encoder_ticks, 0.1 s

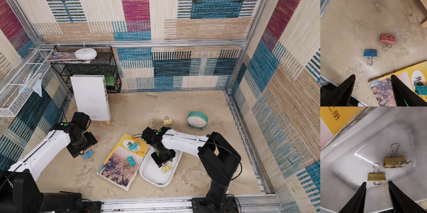R joints 49 100 65 -57 2 16, 197 -86 58, -1 -3 -100, 55 -84 2, 46. L joints -7 77 55 -57 -10 -47, 259 305 115, 19 16 -97, 64 -76 0, 74. Camera -120 -75 884, 63 0 -77, -3 -100 -2
2607,3180,2793,1396,2069,2230,46,1970,2925,2678,1395,1930,1518,74

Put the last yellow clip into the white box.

2588,3158,2870,1309,2071,2224,46,1970,2925,2678,1395,1930,1518,75
